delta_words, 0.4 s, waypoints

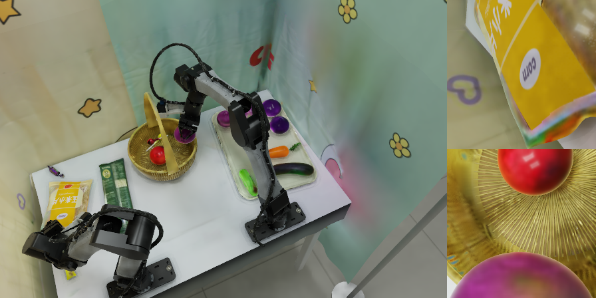R -142 1015 813, -32 91 -24, 0 26 97, 68. L -525 1083 480, -49 55 68, 45 83 -34, 60. Camera 1164, -1 81 59, 100 1 0

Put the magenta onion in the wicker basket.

R left 18 down 8 near 8 tipnear 1 ccw 1 tipleft 2 close 6 L right 1 tipaway 0
